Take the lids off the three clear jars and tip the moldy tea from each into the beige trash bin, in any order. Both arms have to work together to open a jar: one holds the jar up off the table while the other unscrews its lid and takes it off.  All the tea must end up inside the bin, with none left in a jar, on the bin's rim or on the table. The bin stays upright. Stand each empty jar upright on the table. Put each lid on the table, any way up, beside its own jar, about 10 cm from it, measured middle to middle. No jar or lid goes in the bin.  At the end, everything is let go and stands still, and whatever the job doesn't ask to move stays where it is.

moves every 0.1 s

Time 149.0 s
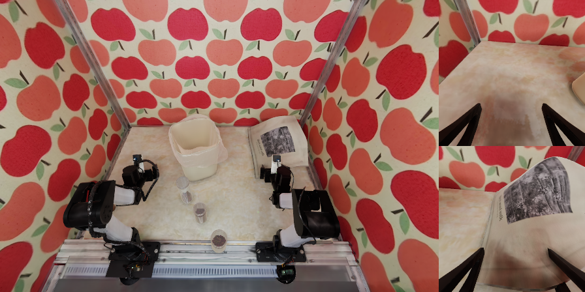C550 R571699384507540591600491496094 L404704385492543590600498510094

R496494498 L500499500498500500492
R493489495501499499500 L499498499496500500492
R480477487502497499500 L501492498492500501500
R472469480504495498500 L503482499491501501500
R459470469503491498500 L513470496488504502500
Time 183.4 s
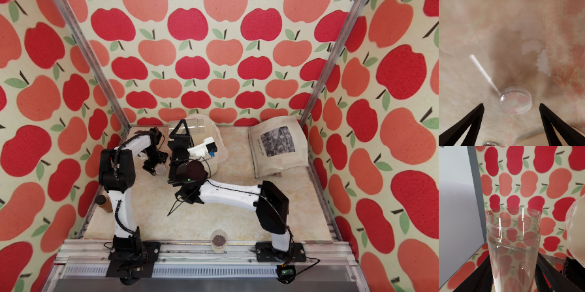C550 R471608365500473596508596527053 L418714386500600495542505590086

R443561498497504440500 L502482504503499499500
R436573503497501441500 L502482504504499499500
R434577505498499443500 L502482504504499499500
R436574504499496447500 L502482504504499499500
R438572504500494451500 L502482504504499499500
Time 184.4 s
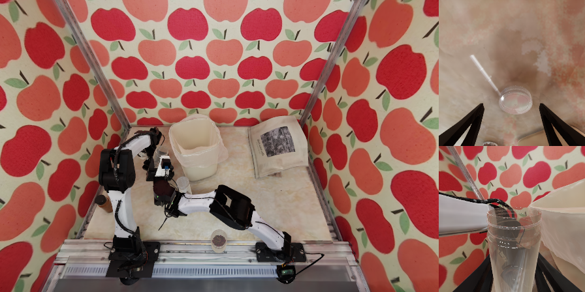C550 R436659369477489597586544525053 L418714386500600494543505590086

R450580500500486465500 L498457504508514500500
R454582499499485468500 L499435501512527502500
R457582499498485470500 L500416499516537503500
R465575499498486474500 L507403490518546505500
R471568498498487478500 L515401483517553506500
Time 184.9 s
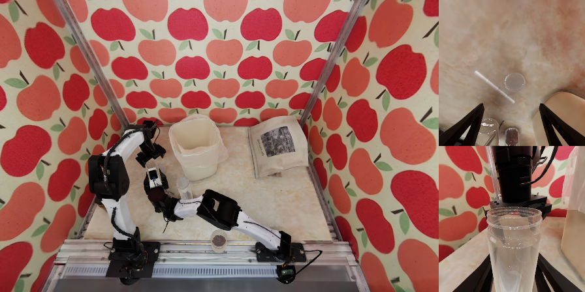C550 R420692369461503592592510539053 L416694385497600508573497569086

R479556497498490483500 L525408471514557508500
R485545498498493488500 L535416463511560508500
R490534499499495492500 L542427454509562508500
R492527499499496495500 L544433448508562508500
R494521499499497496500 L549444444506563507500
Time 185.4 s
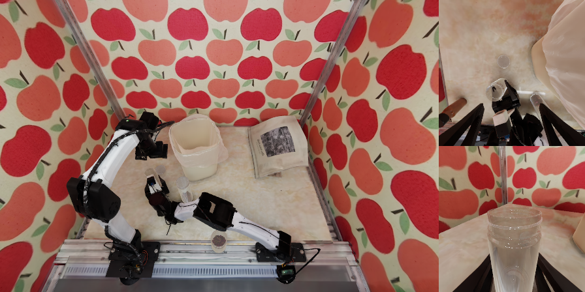C550 R417705368456508589590501544053 L430668371499598521600501501086

R495516500499498498500 L552453441504563507500
R495513500499498498500 L556471443499562506500
R496514500499498497500 L558485445494561506500
R496513500499498497500 L553499454491553506500
R496513500499498497500 L549508462489545505500
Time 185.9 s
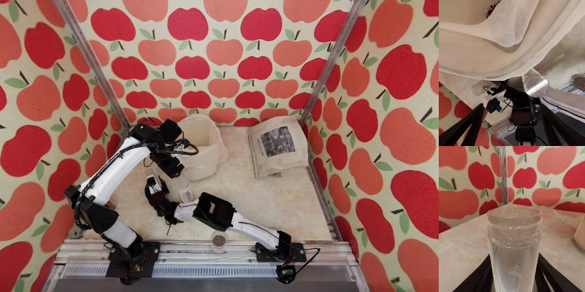C550 R417705368456508589590501544053 L452662352501599514571509430086

R496513500499498497500 L537512475490531504500
R496513500499498497500 L528509483492521502500
R496513500499498497500 L517499489496512498500
R497513500499498497500 L511492492499506496500
R498513499499498496500 L508488494500503495500
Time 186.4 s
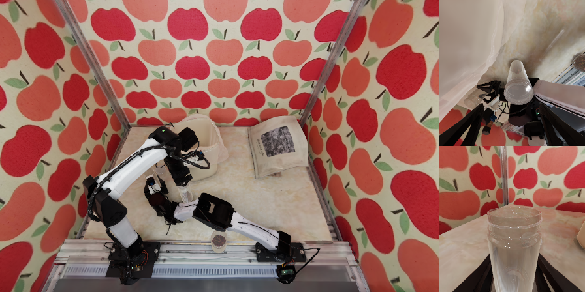C550 R416705368455507589589502545053 L459668348496600505553506415086

R500513500499499496500 L507488494500502494500
R500513500499499496500 L507488495500501494500
R500513500498499496500 L507490494500501495500
R500513500498499496500 L507490494500501495500
R501513500498499496500 L507490494500501495500
R501513500498499496500 L507490494500501495500
R501513500498500496500 L507490494500501495500
R501513500498500496500 L507490494500500495500
R501513500498500495500 L507490494500500495500
R501513500498500495500 L507490495500500495500
R501513500499500495500 L507490494500501495500
R501513500498500496500 L507490494500501495500
R501513500498500496500 L507490495500500495500
R501513500498500496500 L507490494500500495500
R501513500498500496500 L507490494500500495500
R501513500498500496500 L507490494500500495500
R501513500498500496500 L507490495500501495500
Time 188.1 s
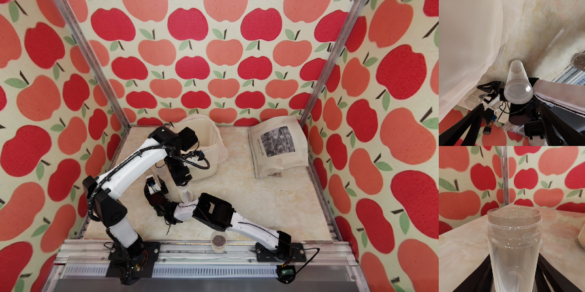C550 R415705368454507589589502546053 L459668348497600505552506415086

R501513500498500495500 L507490495500501495500
R501513500498500495500 L506491495500501495500
R501513500499500496500 L505492495500500496500
R501513500499500496500 L505492495500500496500
R501513500498500496500 L505492495500500496500
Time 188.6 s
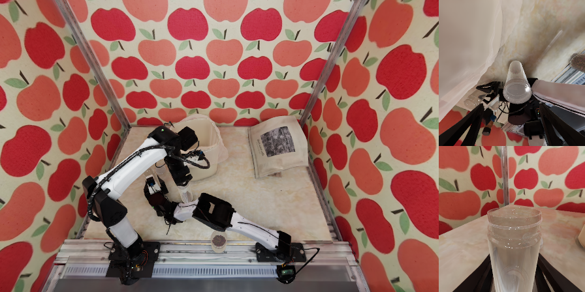C550 R415705368454507589589502546053 L460668348498600505552505415086

R501513499498500496500 L505492495500500496500
R501513499498500496500 L505492496501501496500
R501510500498500495540 L505495496500501497500
R501508500498500495540 L505499496500501497500
R501500500499500497523 L505507495499500498500
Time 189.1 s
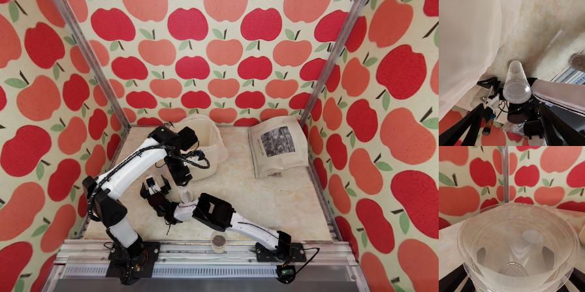C550 R415708368454509589589500546091 L460668348498600505552505415086

R501490500 L505516495498501498500
R503483497 L506521495498501498500
R504478494 L507521496499501497500
R508473487 L508514498500501496500
R510463481 L508508498501501496500
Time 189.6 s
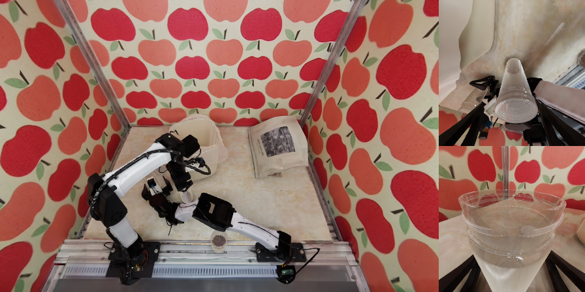C550 R417710367455513588589497546093 L459678346493600499552502415086

R512455471501499502500 L509500499502501495500
R513450462501498501500 L508497498502501495500
R515446451501494496500 L507495498502500496500
R516445446501491492500 L506495497501500496500
R522449439501487485500 L506494496501500496500
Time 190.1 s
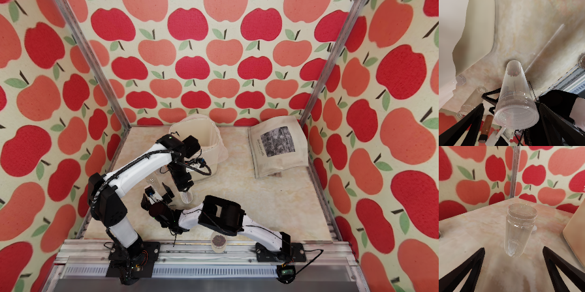C550 R422701350448519583583488554093 L459679347494600500552503414086

R527454434501483479500 L505494496501500496500
R538462434500481476500 L505494496501500496500
R546468436500480476500 L505494496501500496500
R558474444499482478500 L505494496501500496500
R565480450498483479500 L505494496501500496500
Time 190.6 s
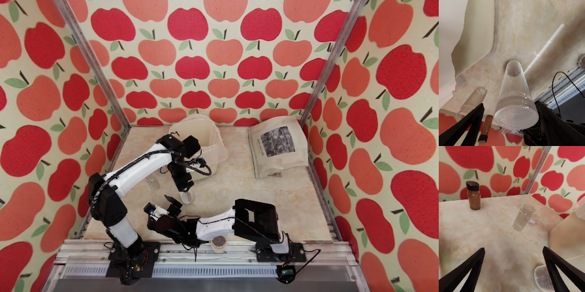C550 R438688325437536569561469573093 L460679347495600500551502414086

R573485462497486482500 L505494496501500496500
R578488470496487485500 L503495497501500497500
R580493488495491490500 L502496499
R579496500495493494500 L501498499
R569498519496496500500
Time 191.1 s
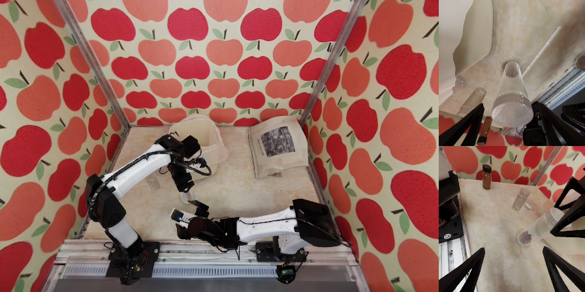C550 R468683317434548557546466582093 L461678346497600500551502414086

R561498535498499505500
R545494542501500508500
R531488541505499511500
R515482530507498512500
R507479521508497511500
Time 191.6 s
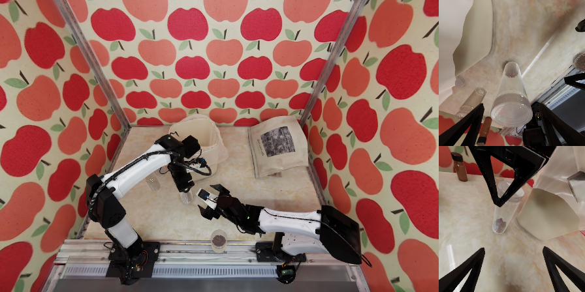C550 R486685336436545562554469578093 L461678346497600500551502414086

R501479507507496509500
R499481501506496508500
R500485498504497506500
R502488498503499505500
R503489499503499505500
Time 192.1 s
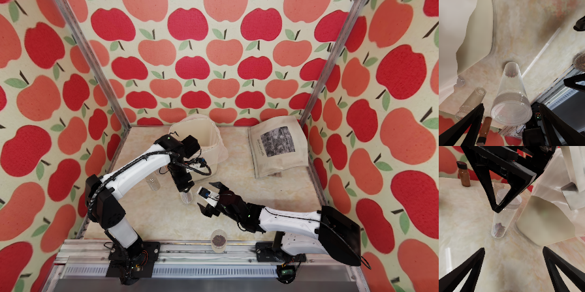C550 R485682337432541560551468580093 L461678346498600500551502414086

R503489499503500505500
R504489499503500505500
R504489499502500505500
R504490499502500505500
R504490499502500504500
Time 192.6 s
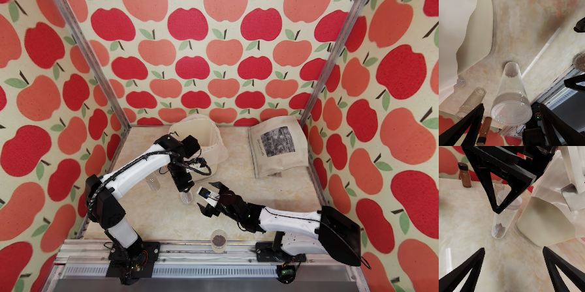C550 R484682337431541560551468580093 L461678346498600500551502414086

R504490500503501504500
R504490500503501504500
R504490500503501504500
R504490499502501504500
R504490499502500504500
R504490499502500504500
R504490499503500504500
R504490500503501504500
R504490500502501504500
R504490500502501505500
R504490500502501504500
R504490500503501504500
R504490500503501504500
R504490500502501504500
R504490500502501504500
R504490499502501505500 L500500500500500500460
R504489499503501505500 L500500501500500500460
R504489500503501505500 L500500500500500500477
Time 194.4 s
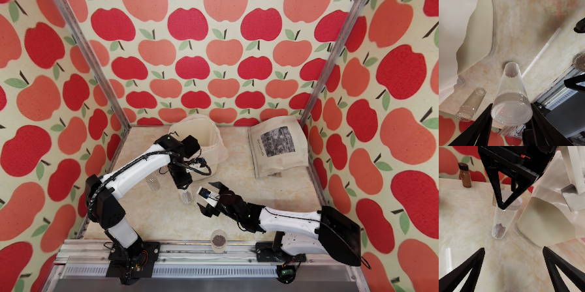C550 R484682337431541560551468580093 L461678346498600500551502414055

R504490499503501504500 L500500500500500500489
R504490499502500504500 L500500500500500500489
R504490499502500504500 L500500500500500500489
R504490499502500504500 L500497500
R505490500502501504500 L500493501
R505490500502501504500 L501483499501498496490
R504492500502501504500 L502472498501496492490
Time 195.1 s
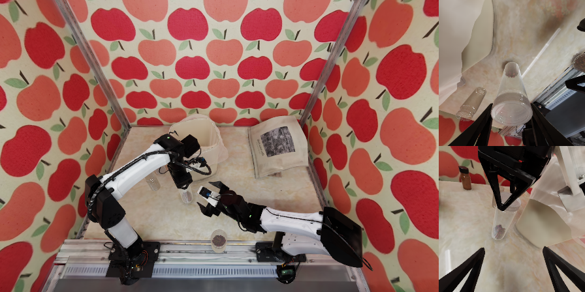C550 R485681337431539560552468580093 L461677346498600501551502414055

R502496501502501502500 L502463496501488482490
R501497502 L502457493500481473490
R496498506 L501459493497474468490
R491501510 L505465494493472465490
R483504517 L510478497491477471490
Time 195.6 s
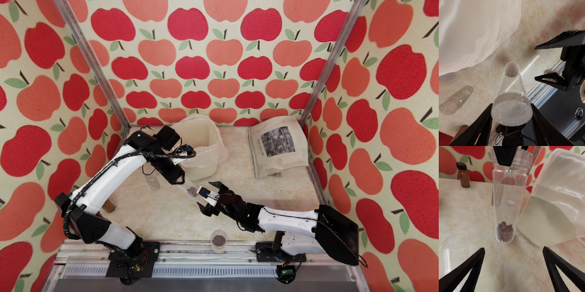C550 R484683338432540561552468579093 L460663343526596504568484428055

R477500521502500504500 L514486501491482476490
R473493522503500506500 L514491504495490484490
R472487521504499508500 L511493504497494489490
R477485516504499508500 L508493505500497493490
R482485513504499507500 L505494505501498495490
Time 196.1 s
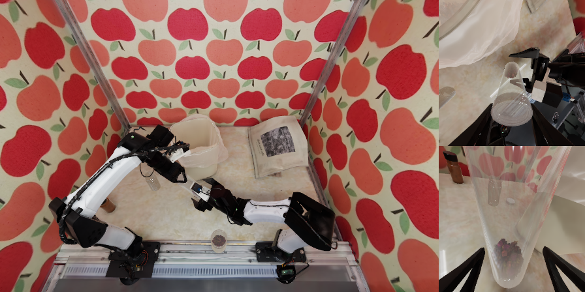C550 R476690345433543561552468580093 L463661342542591501573466441055

R488484507504499507500 L503495505501499496490
R492484505504499506500 L503495505502499496490
R494484503503500505500 L502495505502499497490
R495486503503500504500 L502495505502499497490
R496487503502500504500 L502496505502499497490
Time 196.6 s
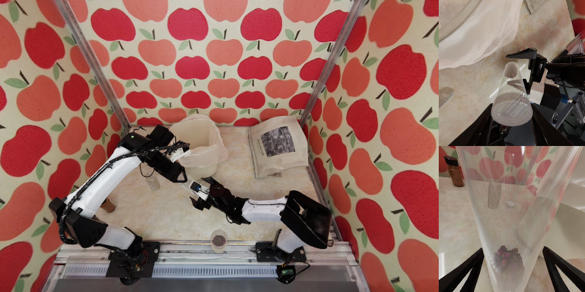C550 R475689346431540560552469580093 L463661342543590501573466441055

R496487503502500504500 L502495504502499497490
R496487503502500504500 L502496504502499497490
R496487503502500504500 L502496504502499497490
R496487503502500504500 L502496505502499497490
R496488502502500504500 L502496505501499497490
R497490502502500503500 L502496505502500497490
R497490502502500503500 L502496505502500497490
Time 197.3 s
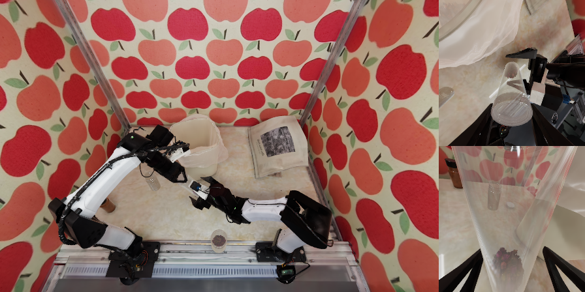C550 R475688347431539561552469580093 L463661342543590501573466441055

R497491502502500503500 L502496505501500497490
R497491502502500503500 L502496505501499497490
R497491502502500503500 L502496505501499497490
R498492502 L502496505502499497490
R498492501 L502496505502500497490
R498493501 L502496505502500497490
R498493501 L502496505502500497490
R498493501 L502496505501499497490
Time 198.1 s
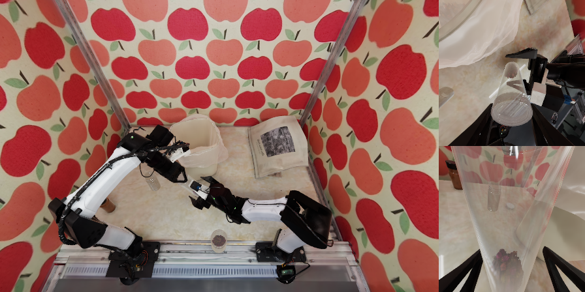C550 R474687347431539561552469579093 L463661342543590501573465441055

R498493501 L502496505501499497490
R498493501 L501496504
R498494501 L502496504
R499494501 L502496504
R499496501 L502497504
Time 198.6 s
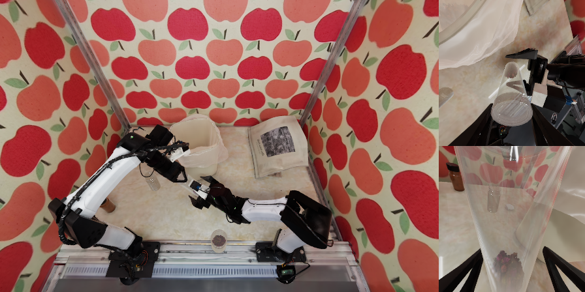C550 R474686347430537561552469579093 L463661342544590501573465442055

R499497501 L501497504
R499497501 L502497504
R499497501 L502496504
R499497501 L501497504
R503496501500501500460 L501497504
R506495501500501500460 L502497504
R506495501500501500464 L502497504
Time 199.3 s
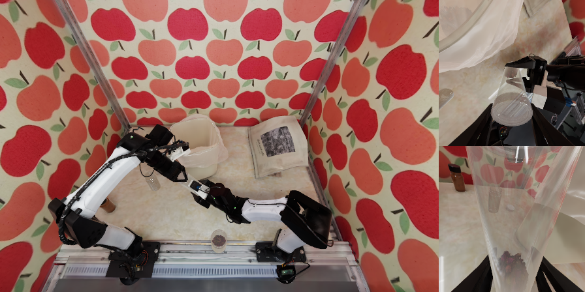C550 R474686347429537560552469580054 L463660343545589502573465441055

R506494501500501500484 L500497502
R505495500500501500486 L500498501
R504495501500501500486 L499498501
R504495501500501501486 L499498501
R504495501 L499498501
R504496501 L499498501498494500490
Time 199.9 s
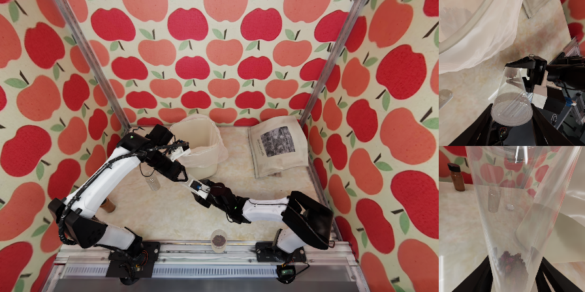C550 R474686347430538560552469580054 L464660343545589502573464441055

R504495501 L499498501495489500490
R504496501 L499498501488477499490
R504496501 L499498502483467499490
R504496501 L499498501476456498490
R504496501 L499498502472448498490
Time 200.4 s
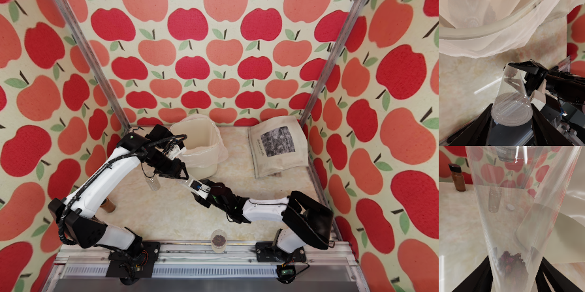C550 R474686347429538560551469580054 L464660342546589501586456473055

R504495501 L499498502469443498490
R504495501 L498498502468441497490
R504496501 L498497502468440498490
R503496501 L498497502468440498490
R503496501 L497496502468439498490
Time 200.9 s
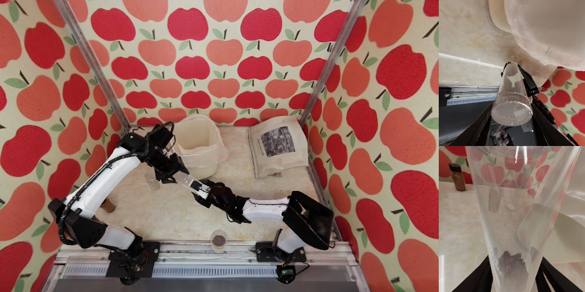C550 R474686347429538560551469580054 L464660342547588500577459549055

R503496501 L496495502468439498490
R503496501 L494491502470443498490
R503496501 L492488501472448499490
R503497501 L490486501478459499490
R503499500 L489487500482468500490
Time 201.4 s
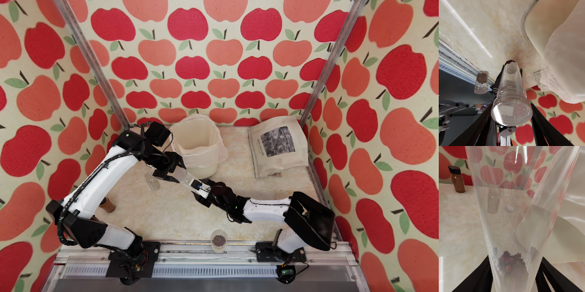C550 R475684347429537560552469580054 L463656342550587502531480593055

R502501500 L489491500487479501490
R502503500 L491493499491487502490
R502504500 L493498499494493502490
R502504499 L495501499495496502490
R502504499 L496503500496497502490
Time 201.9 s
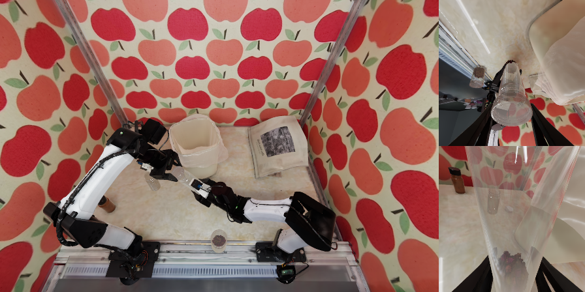C550 R475684347429536561552469580054 L461653342550587503518486597055

R502504499 L497503501496498502490
R502504500 L497502501497498502490
R502504500 L497502501497498502490
R502504499 L498502502497498502490
R502504499 L498502502497498502490
R502504499 L498502502497498502490
R501504499 L498502502497499502490
R501504499 L498503502497499502490
R501504499 L498503502497499502490
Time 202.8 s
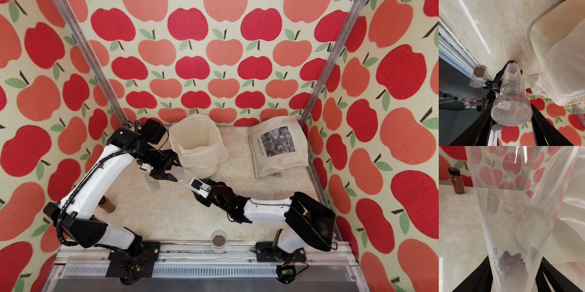C550 R475684347429536561553469579054 L461653342550587503518487598055

R501504499 L498503502497499502490
R501504499 L498503502497499502490
R501504499 L498503502497499502490
R501504499 L498503502498499502490
R501504499 L498503502498499502490
R501504499 L498503502
R501504499 L498502502
R501504499 L498502502
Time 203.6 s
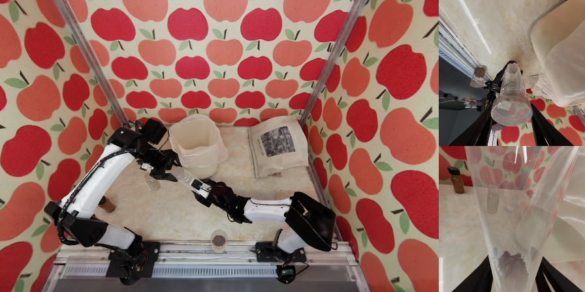C550 R475684347429536561553469579054 L461653342549587502518488598055

R501503499 L498502502
L498501501
L497501501
L498501501
L498501502
L492500501502499501490
L485500501506500500490
L471507500510501503490
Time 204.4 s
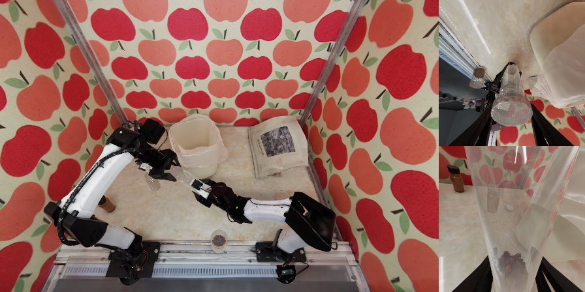C550 R475685347430537561553469579054 L458654342549587504516487598055

L461514497514503506490
R495496499499501502490 L452529496514504512490
R490492499497503505490 L447542497512505517490
R478479498492506513490 L445554497507506520490
R465467498488509521490 L445560498503506522490
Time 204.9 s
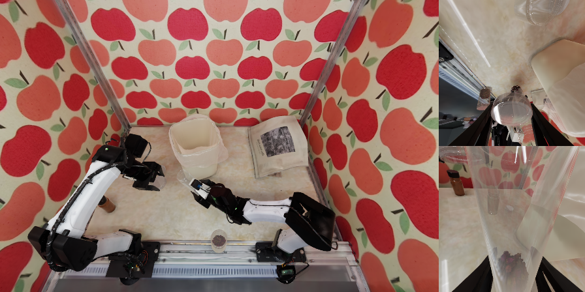C550 R473683346430536561557476579054 L439669338536593510519482597055

R451450500482513531490 L447563495499507523490
R446442503476517538490 L448563493498508523490
R446439509471520543490 L449563491497508521490
R449440515468522546490 L450563490497507520490
R454445524466522548490 L455561490498507517490
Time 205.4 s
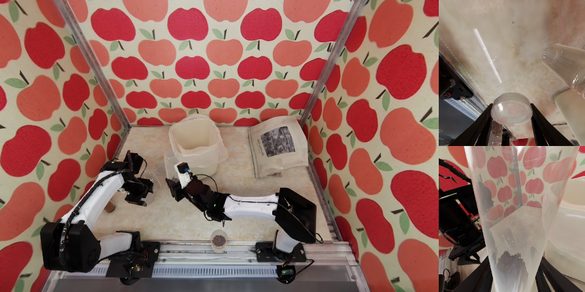C550 R451659347429519567570530566053 L421696332514599499525498597055

R458449530465522549490 L460559492499507515490
R464454539465522551490 L468551497501506512490
R468457545467521552490 L475545501502505510490
R474465552469521553490 L483533505503504507490
R478472558472521554490 L488525506504504506490
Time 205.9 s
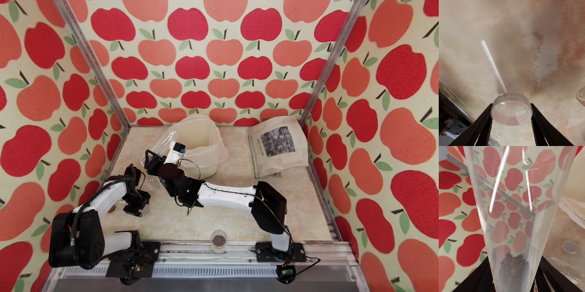C550 R435639361440503580540588526053 L412714329505600496528502596055

R488478561476520555490 L492517506503503505490
R495481559480520556490 L493513504502502504490
R506477548487517558490 L494509501500502503490
R513468538493515560490 L495506499500502503490
R526459525499513562490 L495504497499501503490
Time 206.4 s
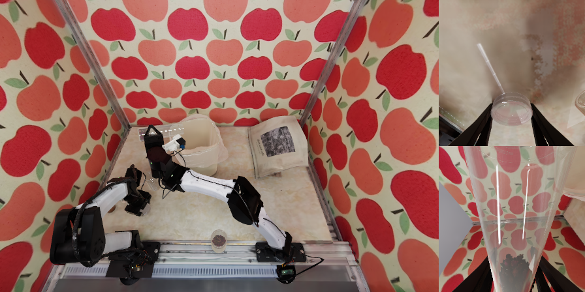C550 R434628381466486593474596505053 L411717331504600500530499596055

R535450517503512564490 L495504496498501503490
R547451511506513565490 L495504495498501503490
R555454508508513565490 L495504495498501503490
R564469506508514564490 L495503495498501503490
R569482505507514563490 L495503495498501503490
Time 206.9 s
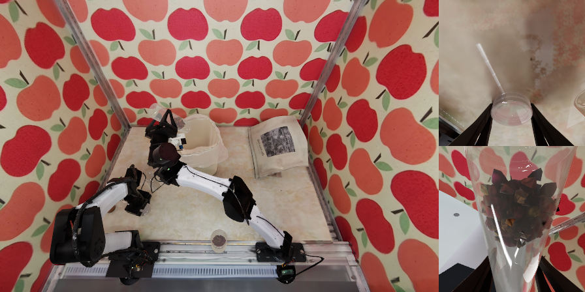C550 R449610384500466594418554519053 L411717331504600500530499596055

R565496504505512557490 L495504495498501503490
R558504503503511552490 L495503495498501503490
R541510502502507539490 L495503495498501503490
R527512502502505528490 L495504494498501503490
R511513503500503514490 L495504494498501503490
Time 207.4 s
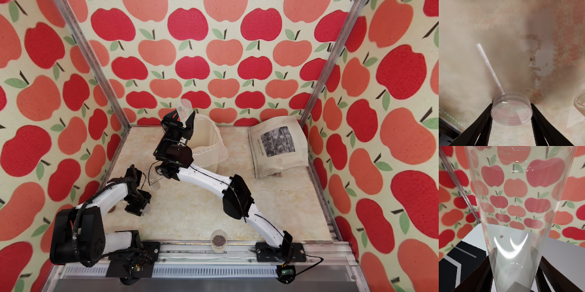C550 R472607384534472590406492533053 L411717331504600500530499596055

R502511504500501505490 L495503494498501503490
R496509505 L495503495498501503490
R494507506500500496490 L495503495498501503490
R493505506500500495490 L495503495498501503490
R493504506499500494490 L495503495498501503490
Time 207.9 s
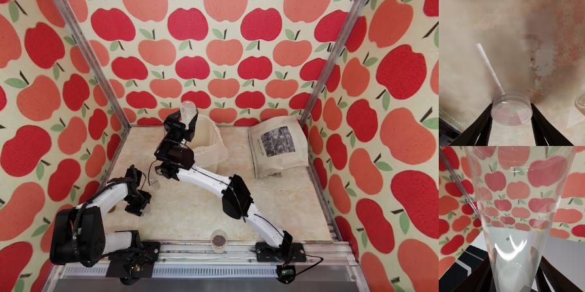C550 R474608384538476589408482534053 L411718331504600500530499595055

R493504506499500493490 L495503495498501503490
R493504506499500493490 L496503495498501503490
R492503506499500493490 L497502496
R493503506499500493490 L498501498
R493503506500500492490 L499501498
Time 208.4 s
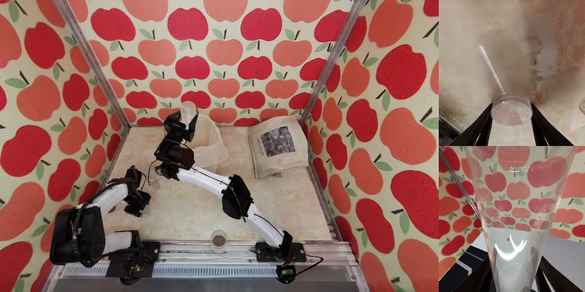C550 R474609384538476589408481534053 L410718330502600499530500595055

R493502506500500492490
R493502506500500492490
R493502506500500492490
R493502506500500492490
R493502506500500492490
R493502506500500492490
R493502506500500492490
R493502505500500492490
R492501504500500493490
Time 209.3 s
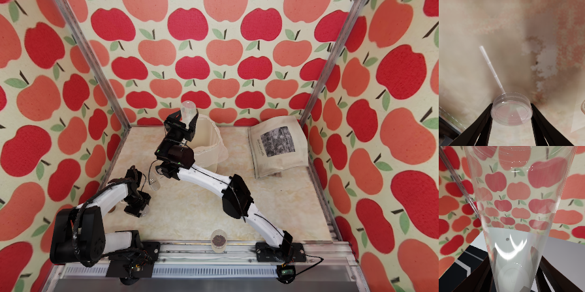C550 R474609384538476589408483535053 L410718330501600498530501595055

R492502503500500494490
R493502502500500495490
R494500501501499496490
R496497500501499497490
R496497500
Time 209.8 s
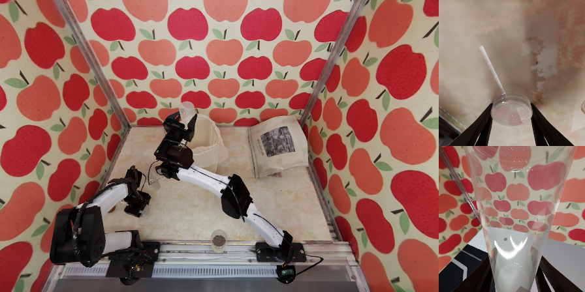C550 R473610385538476590407486535053 L410718330501600498530501595055

R497496500
R497496500
R498496500
R492495496502498494507 L500500500500500500532
R486493493502497489500 L500500500500500500532
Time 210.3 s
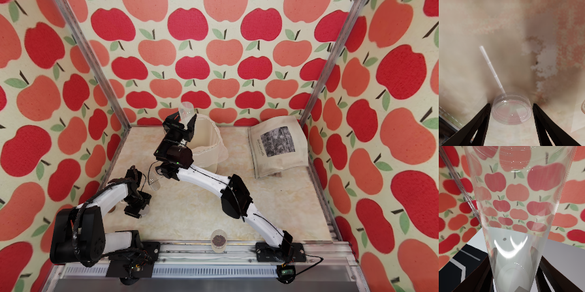C550 R473611385537475590407489535054 L410718330501600498530501595075

R473490484503495477500 L500498500500500500521
R462488477504493466500 L500496500
R448489466506490453500 L499487500500499499500
R443484458508489446500 L499478502
R447483455513490444500 L491461503501493499500
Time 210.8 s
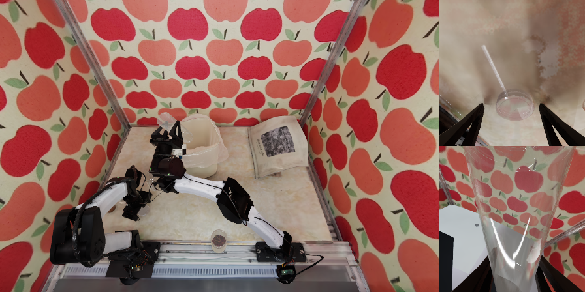C550 R454617378510463592411538525054 L410716329501600496530503595086

R450484456516490443500 L483448502502488499500
R453497458519491442500 L475444495501482499500
R453507460521492441500 L473447487500479498500
R456518460524492442500 L478460483498482498500
R458525460526491443500 L484470485498486498500
